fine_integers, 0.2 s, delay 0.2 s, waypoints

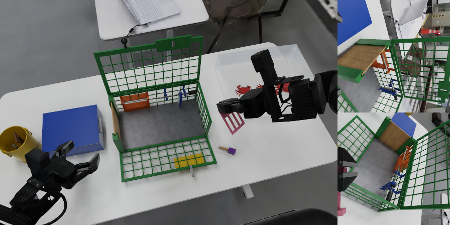R 462 -180 227, 43 59 -68, 49 -79 -37, 8. L 462 238 150, 70 -63 -35, -64 -76 9, 90. Camera 153 62 863, 46 -11 -88, -24 -97 0
46182,-18001,22696,-24171,-5012,-8020,814,46225,23753,14951,21477,-7014,14339,9018

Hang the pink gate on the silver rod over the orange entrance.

44668,-10705,27088,-17629,-10402,-10218,0,47313,15706,18495,18216,-9587,13526,9028
